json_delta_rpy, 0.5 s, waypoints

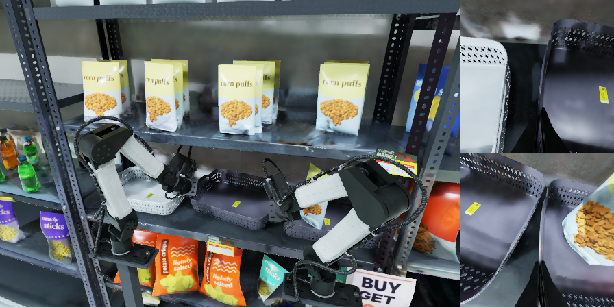R 245 -182 78, 75 4 -66, 16 -98 13, 4. L 331 189 64, 74 -12 -66, -6 -99 11, 6. Camera -597 -207 675, 89 23 -40, 25 -97 0

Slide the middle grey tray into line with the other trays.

{"right": {"position": {"x": -1.0, "y": -0.7, "z": -5.2}, "rotation": {"roll": 0.1, "pitch": 0.3, "yaw": 0.0}, "grip": 0.32}, "left": {"position": {"x": -28.2, "y": 12.2, "z": 19.9}, "rotation": {"roll": 5.1, "pitch": -1.0, "yaw": 7.1}, "grip": 0.00}}
